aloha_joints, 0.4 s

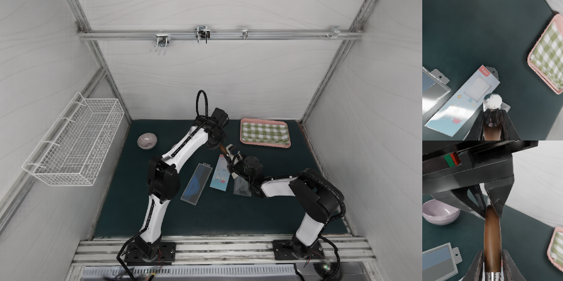R joints 38 101 40 52 4 -10, 393 -25 149, 83 54 -16, 56 -81 18, 21. L joints -33 126 124 -62 -2 -65, 442 16 172, 39 -22 -90, 44 -81 39, 18. Camera -125 60 886, 63 -1 -77, -1 -100 0
[-0.581, 2.190, 2.173, -1.090, -0.038, -1.131, 0.19, 0.660, 1.770, 0.698, 0.914, 0.061, -0.170, 0.23]

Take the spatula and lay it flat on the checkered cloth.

[-0.579, 2.189, 2.171, -1.091, -0.033, -1.129, 0.00, 0.658, 1.773, 0.696, 0.916, 0.057, -0.168, 0.45]
